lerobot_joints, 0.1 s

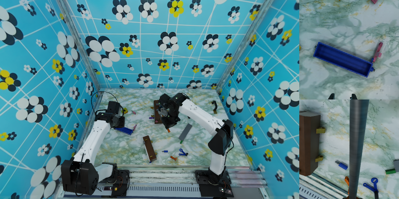R joints 44 111 109 -88 -9 12, 245 -34 179, -11 15 -98, 50 -84 -18, 12. L joints -7 70 59 -55 -2 -6, 283 280 160, 40 -1 -91, 0 -100 1, 18. Camera -118 69 883, 64 1 -77, 1 -100 -1
{"right_j1.pos": 43.8, "right_j2.pos": 110.5, "right_j3.pos": 109.4, "right_j4.pos": -88.5, "right_j5.pos": -9.4, "right_j6.pos": 11.7, "right_grip.pos": 13, "left_j1.pos": -6.8, "left_j2.pos": 69.6, "left_j3.pos": 59.2, "left_j4.pos": -55.2, "left_j5.pos": -2.0, "left_j6.pos": -6.3, "left_grip.pos": 20}

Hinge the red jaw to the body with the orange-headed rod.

{"right_j1.pos": 40.0, "right_j2.pos": 112.0, "right_j3.pos": 116.7, "right_j4.pos": -91.6, "right_j5.pos": -22.6, "right_j6.pos": 31.1, "right_grip.pos": 0, "left_j1.pos": -9.9, "left_j2.pos": 70.0, "left_j3.pos": 60.6, "left_j4.pos": -55.6, "left_j5.pos": -3.7, "left_j6.pos": -6.7, "left_grip.pos": 20}
